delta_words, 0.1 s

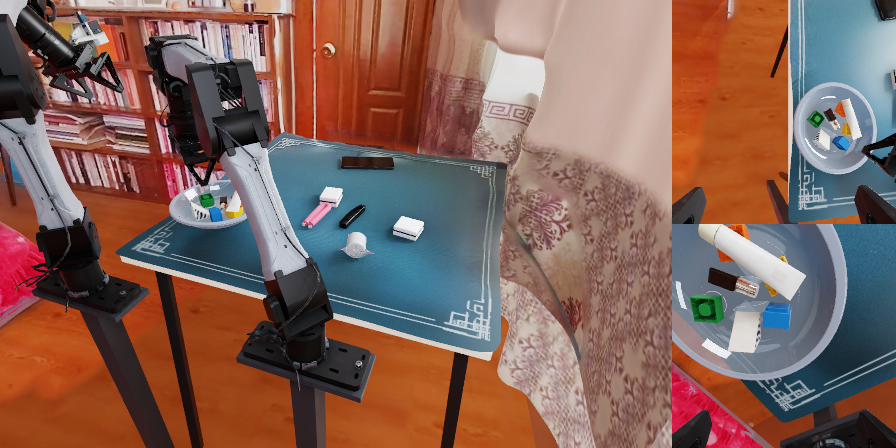R -304 361 784, -5 100 8, 52 10 -85, 94. L -509 212 874, 35 82 45, 92 -21 -33, 95. Camera 515, 0 54 84, 100 0 0

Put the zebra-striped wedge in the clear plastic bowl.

done
